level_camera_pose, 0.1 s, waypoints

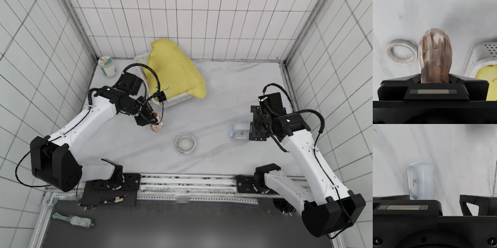R 269 710 406, -6 85 52, 5 -52 85, 85. L -137 712 439, 44 87 22, -42 -2 91, 44. Camera 887, 0 87 49, 100 0 0
R567678352494585552505448585085 L466678360544587522458498591044

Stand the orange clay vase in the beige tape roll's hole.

L483680353549587506488500599000
